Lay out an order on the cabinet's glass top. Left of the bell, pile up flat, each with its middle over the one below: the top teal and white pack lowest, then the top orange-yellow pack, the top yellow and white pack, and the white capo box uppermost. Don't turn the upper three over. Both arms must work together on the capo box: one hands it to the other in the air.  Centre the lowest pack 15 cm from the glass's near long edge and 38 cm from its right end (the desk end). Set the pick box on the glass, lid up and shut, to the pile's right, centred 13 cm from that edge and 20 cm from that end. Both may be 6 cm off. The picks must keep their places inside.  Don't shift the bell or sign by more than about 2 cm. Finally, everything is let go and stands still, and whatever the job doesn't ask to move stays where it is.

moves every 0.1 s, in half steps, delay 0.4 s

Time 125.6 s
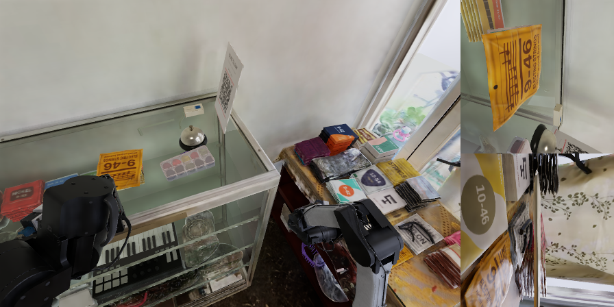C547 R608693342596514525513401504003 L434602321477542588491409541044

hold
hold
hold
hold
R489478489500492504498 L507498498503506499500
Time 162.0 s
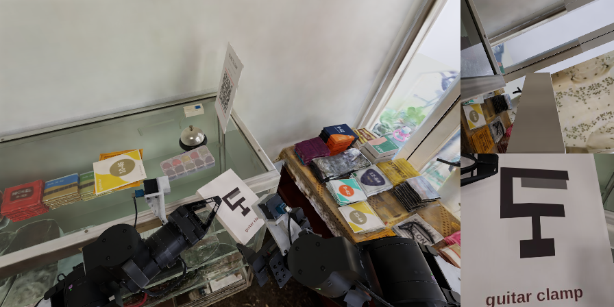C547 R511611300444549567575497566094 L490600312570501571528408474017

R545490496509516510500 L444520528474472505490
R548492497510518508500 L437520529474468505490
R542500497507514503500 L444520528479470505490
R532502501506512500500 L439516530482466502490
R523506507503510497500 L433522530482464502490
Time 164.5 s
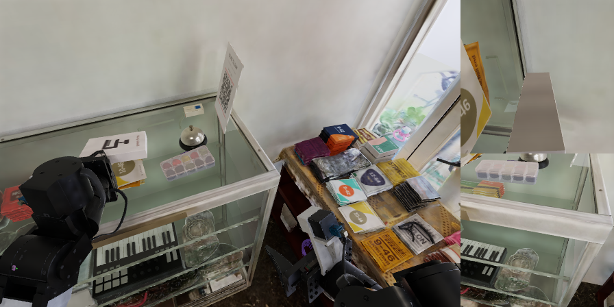C547 R524607296449535579584498555094 L427595336475521595502403523017

L492556499486496492490
L494548500488496493490
L498546499491498496490
L498542499493498497490
L498540499494498498490
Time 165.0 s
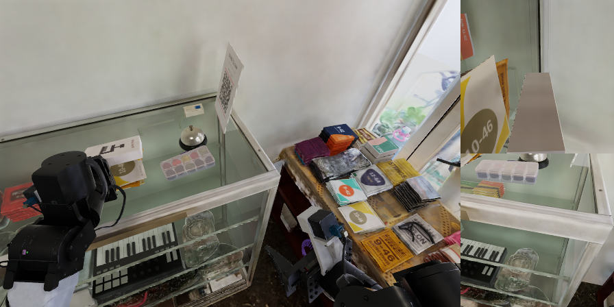C547 R524607296449535579584498555094 L422603339470531590491405530017

L498534499494498498490
L497528501
L497522501
L497520501
L497520501
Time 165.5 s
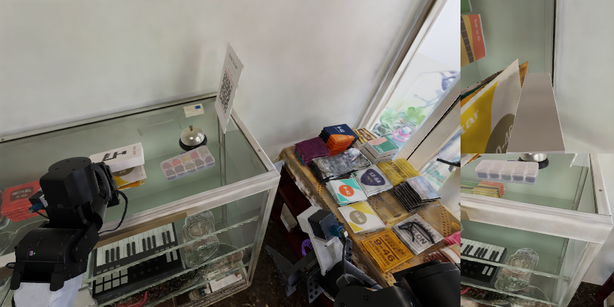C547 R524607296449535579584498555094 L422608338470534589490406533017

L497520501
L496518500
L496512499
L498506499
L499506497
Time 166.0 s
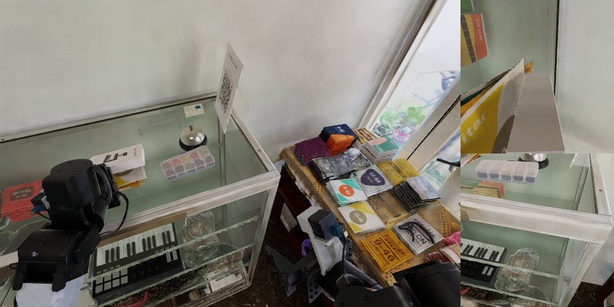C547 R524607296449535579584498555094 L422610338470535589490406533017

L501506498
L499506497
L500506500
L500504500
L500504500
L500504500
L498504499
L498504499
L500504500
L500504500
L500504500
L498504499
L498504499
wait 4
L499504497496500499514
L499504497494500498510
L500504496488500498517
L501490498490500494507
L501486503486500492512
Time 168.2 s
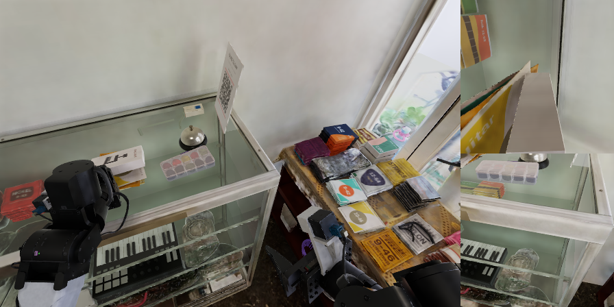C547 R524607296449535579584498555094 L421611338470536588488407534018

L500494504483500489507
L503500503481502488507
L506506502482502486500
L512506490487504489500
L515500478495504490500
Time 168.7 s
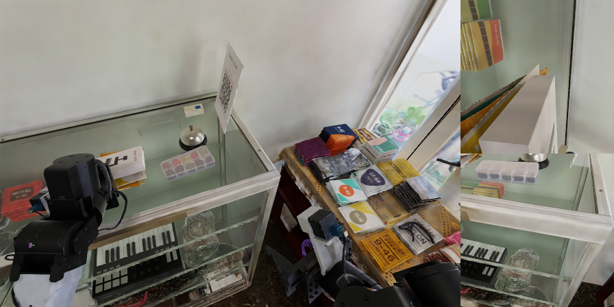C547 R524607296449535579584498555094 L420611338469544584488410543040

L520496465501502492500
L523490457503502493500
L526468450511512494500
L524446449520520497500
L525426447526528499500
